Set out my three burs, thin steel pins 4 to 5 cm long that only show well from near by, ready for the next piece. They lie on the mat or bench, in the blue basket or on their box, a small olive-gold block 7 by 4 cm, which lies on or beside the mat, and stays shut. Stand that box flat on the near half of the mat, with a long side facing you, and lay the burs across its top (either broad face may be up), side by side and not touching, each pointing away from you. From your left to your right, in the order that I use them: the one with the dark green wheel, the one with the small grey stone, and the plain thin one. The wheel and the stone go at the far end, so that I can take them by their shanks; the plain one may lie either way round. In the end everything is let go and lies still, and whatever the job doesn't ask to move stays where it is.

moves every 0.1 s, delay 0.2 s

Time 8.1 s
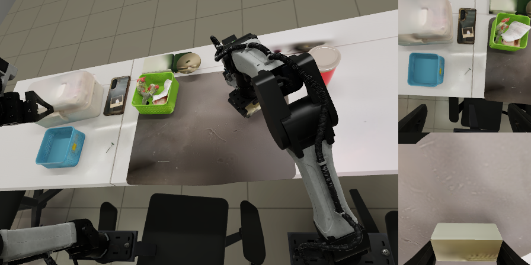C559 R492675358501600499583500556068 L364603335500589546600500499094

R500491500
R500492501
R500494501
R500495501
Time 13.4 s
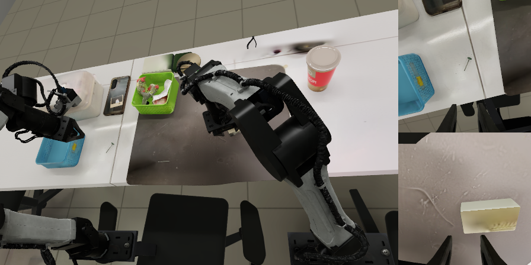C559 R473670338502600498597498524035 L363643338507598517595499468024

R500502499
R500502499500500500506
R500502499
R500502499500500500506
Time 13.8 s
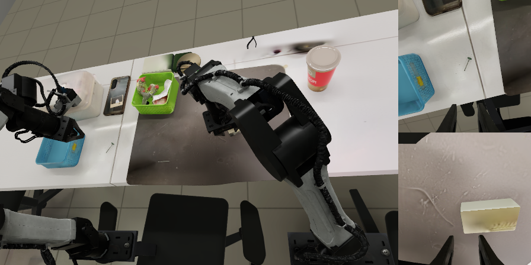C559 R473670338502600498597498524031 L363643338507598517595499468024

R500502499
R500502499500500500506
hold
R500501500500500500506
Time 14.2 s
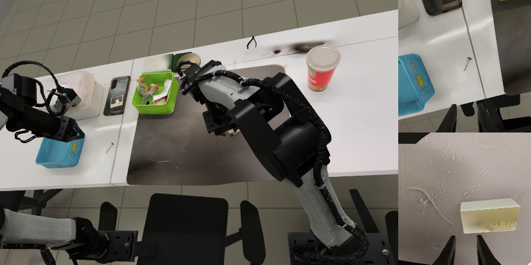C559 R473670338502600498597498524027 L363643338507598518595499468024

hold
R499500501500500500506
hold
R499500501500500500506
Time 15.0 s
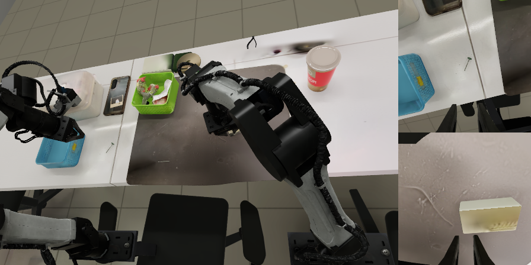C559 R473670338503600498597498524018 L363643338507598518595499468024

R499498502
R499497502501500501506
R498497502
R499497502501500501506
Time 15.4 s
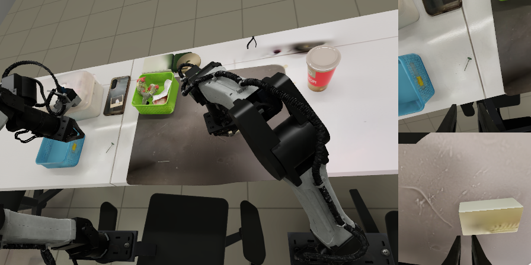C559 R474671337503600497597498524013 L363643338507598518595499468024

R499497502
R499497501501500501506
R499497501
R499498501501500500506
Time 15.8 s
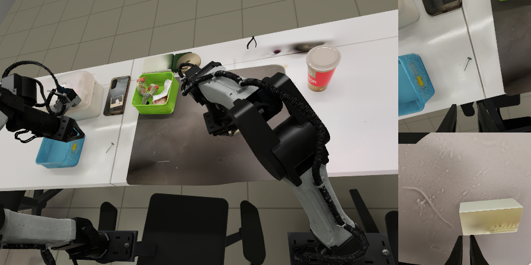C559 R473671338503600497597498524009 L363643338507598518595499468024

R499498501
R499498501501500500506
R500498501
R500498501500500500506
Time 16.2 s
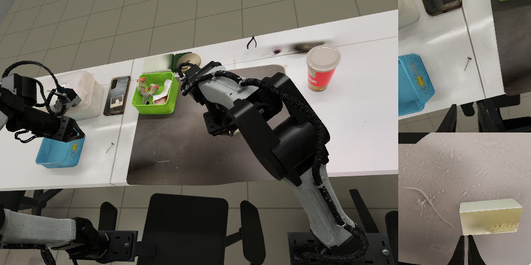C559 R473671338503600497597498524005 L363643338507598518595499468024

hold
R500498500500500500506
hold
R501501498500500500506
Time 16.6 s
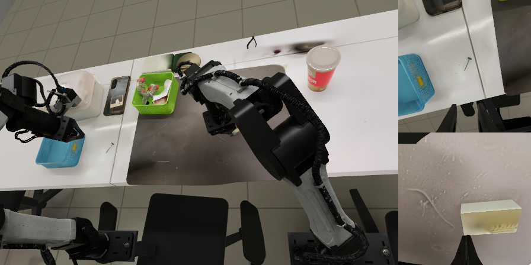C559 R473670338502600498597498524000 L363643338507598518595499468024

R502501498
R504498501500499500540 L501511501498503501500
R507495503500497500540 L501522502496507501500
R509493505500496500540 L502537503493511502500
R510492506500495500540 L502551504490514503500
R509490506500495500540 L502559503488516503500
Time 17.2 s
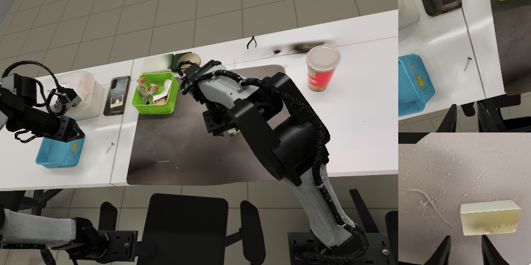C559 R473670339502600498597498524043 L363643339507598518594499466024

R508490506500494500527 L501558503489516504500
R507490505500494500512 L500552504491515505500
R508492504500495500500 L500546503493514505500
R507493503499495500500 L500542501493512505500
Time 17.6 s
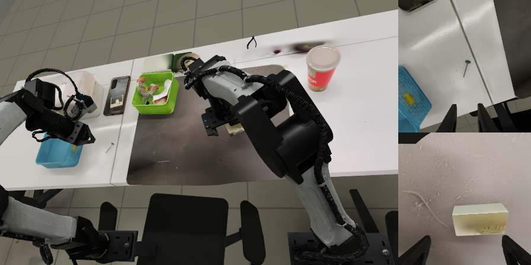C559 R475669341502600499596499526092 L364656340507599508589497455024

R506493502499496500500 L500536498493510504500
R506493503500496500500 L500533497493509503500
R506495503500496500500 L500531496493508503500
R506496502499496500500 L500530494493507503500
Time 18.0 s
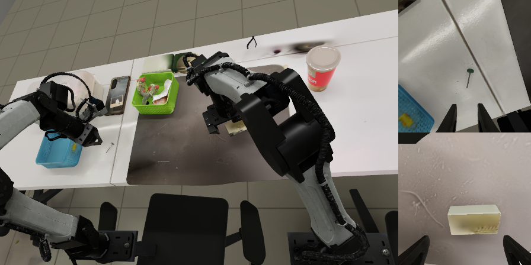C559 R477668342502600499596499529093 L364663342504600505585499447024

R506495502499497500500 L501529492493506503500
R505495502499497500500 L502529491492506502500
R505496502500497500500 L502529491492506502500
R505497502499496500500 L501528491492506502500
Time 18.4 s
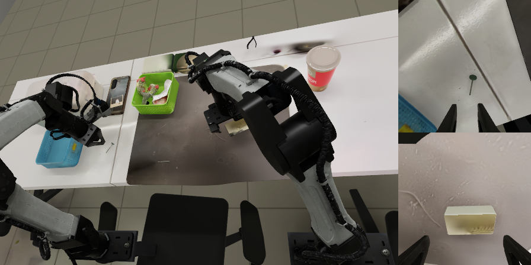C559 R478668343502600499595499530093 L364667344503600505582500443024

R504497501499497500500 L501525491493505502500
R503497501 L501522490493504501500
R503497500 L502520489493504501500
R502498500 L502520488493503501500
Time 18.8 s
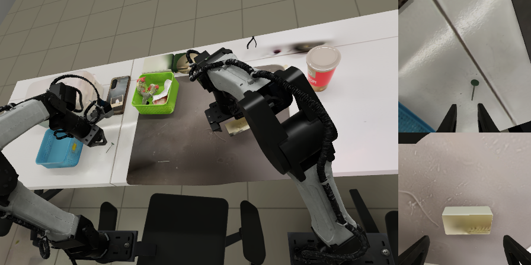C559 R479667343502600499595499531093 L364669345502600504581501441024

R502498500 L502520488493503501500
R502498500 L502520488493503501500
R502499499 L502517489494503501500
L500510494496502501500
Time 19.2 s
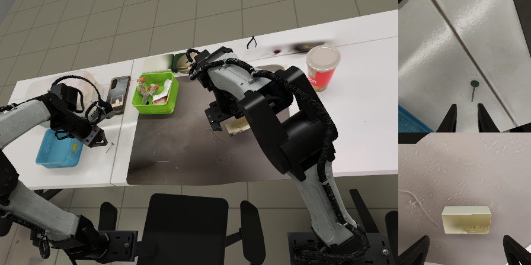C559 R479667344502600499595499532093 L364671344502600502580500440024

L500503498
L499500501
hold
hold
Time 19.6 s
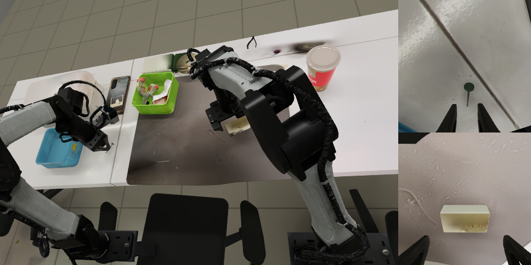C559 R480667344502600498594499533093 L364674341501600498579498439024

R500510500
R500518500
R500519500
R500524500
R499526502
R498529502
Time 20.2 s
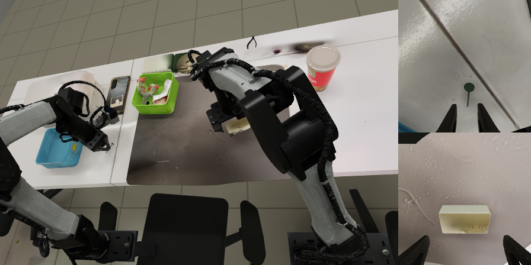C559 R480668343502600498594499533093 L364674341501600498579498439024

R498527502
R499523502
R499518501
R499516501501500500495
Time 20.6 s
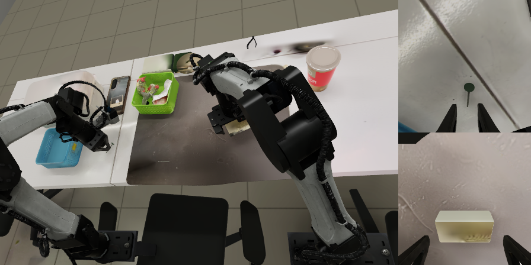C559 R480672343502600498594499533093 L364674341501600498579498439024

R499516500500500500495
R499515500500500500492
R499512500500500500492
R499508501500500500492
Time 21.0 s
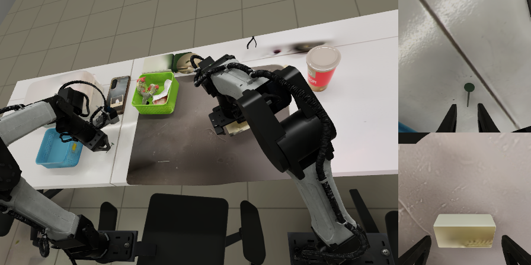C559 R480673343502600499594499533088 L364674342501600498579498439024

R499504500500500500492
R499501500500500500492
R500500500500500500492
R500500499500500500492
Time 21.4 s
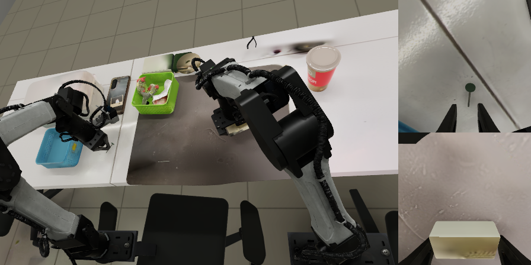C559 R480676344502600499594499533076 L364674342501600498579498439024

R500500499500500500492
R500500499500500500492
R501500499499500500492
R501500499499500499495
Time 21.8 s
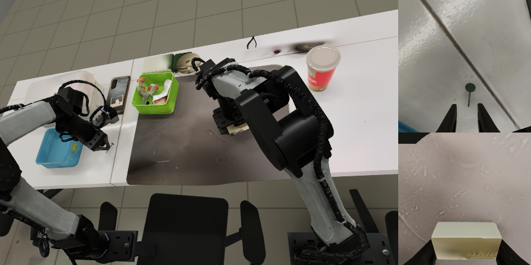C559 R479676344502600499594499533068 L364674342501600498579498439024

R500500499500500499506
R501497499
R501495499
R501490499
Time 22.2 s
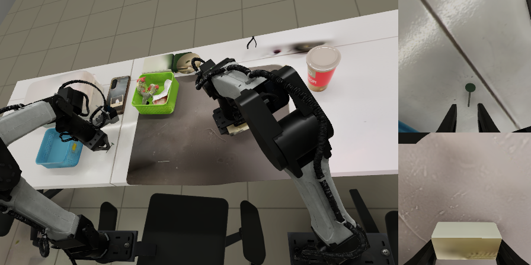C559 R479676344502600499594499533068 L364674342501600498579498439024

R501484499
R501485499
R501485499
R500485500
R500485500
R501485500
R500487502
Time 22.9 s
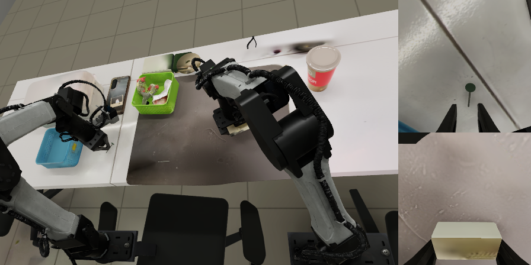C559 R480676343502600498594499533068 L364674342501600498579498439024

R500489502
R499491502
R499493502
R499493503
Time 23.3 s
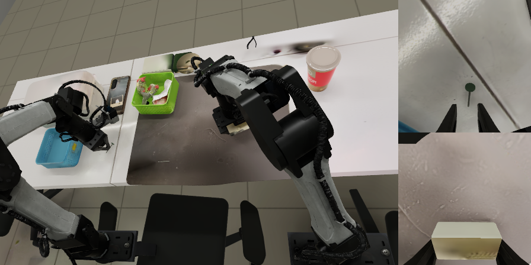C559 R480674343503600497594498533068 L364674342501600498579498439024

R499494503
R499496503
R499498502
hold
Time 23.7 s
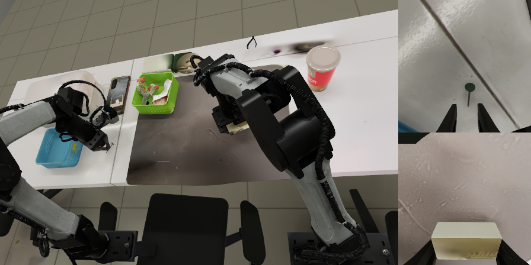C559 R480673343502600498594499533068 L364674342501600498579498439024

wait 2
R495501495500503500500
R490501490500507500500
R481501480500513500500
R473502471500517500500
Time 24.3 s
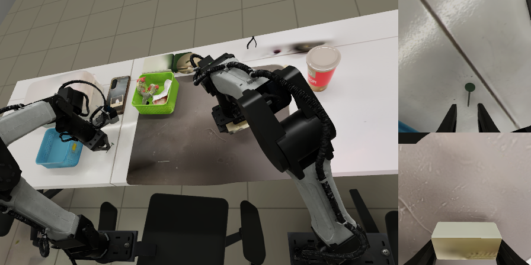C559 R480672343502600498595499532068 L364674342501600498579498439024

R469503463499521500500
R472506463499523500500
R481508473499520500500
R485509478499519500500
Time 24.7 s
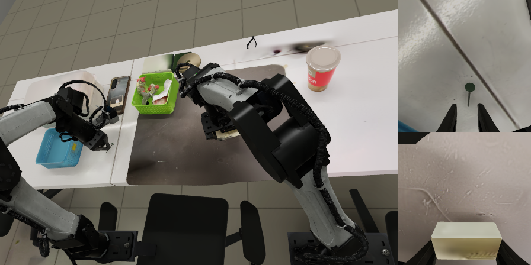C559 R471670336502600499598499519068 L364674342501600498579498439024

R486509482500517500500
R486509482500515500500
R487508483500512500500
R490510486500510500500
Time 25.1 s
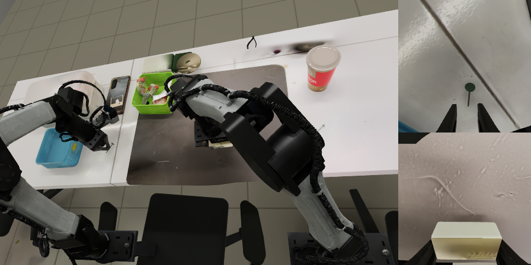C559 R465671330502600498600498502068 L364674342501600498579498439024

R494512489500508500500
R495514491500506501500
R495515491500504500500
R495513493
